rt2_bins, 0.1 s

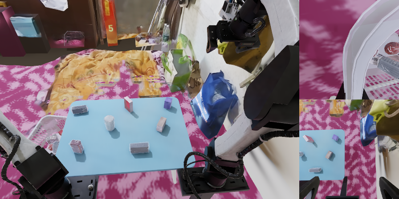R 276 -281 411, 47 -2 -88, -3 -100 0, 94. L 244 473 -146, 17 -4 -98, 97 -18 18, 15. Camera -219 15 670, 72 -10 -68, -10 -99 4

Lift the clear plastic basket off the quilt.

0 128 128 128 128 128 128 0 128 128 137 128 127 128 255
